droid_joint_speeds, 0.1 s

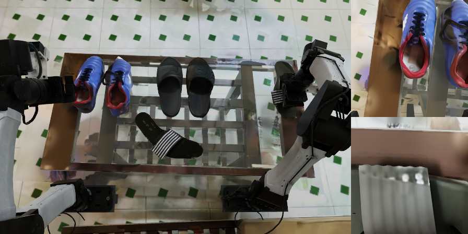R joints -22 118 85 -58 0 67, 348 -418 26, -3 1 -100, -100 -1 3, 69. L joints 6 71 75 -68 1 1, 281 309 227, 44 4 -90, 9 -100 0, 94. Camera -7 -10 850, 32 -1 -95, 0 -100 1

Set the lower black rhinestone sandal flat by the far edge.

[0.00, 0.00, 0.00, 0.00, 0.00, 0.00, 0.26, 0.00, 0.00, -0.01, 0.00, 0.00, 0.00, 0.00]
